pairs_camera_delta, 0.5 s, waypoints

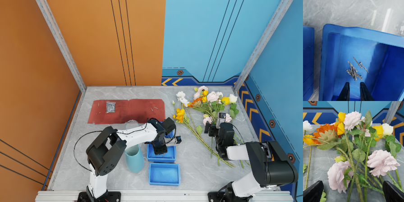R 375 130 947, 14 -43 89, 99 6 -13, 94. L 51 266 886, 16 61 78, 18 76 -63, 17. Camera 900, -1 -63 -77

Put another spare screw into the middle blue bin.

R: position x=+0 y=+0 z=+0 | L: position x=-1 y=-32 z=-37 rotation rx=+2.6 ry=-1.4 rz=-4.1 grip=+1
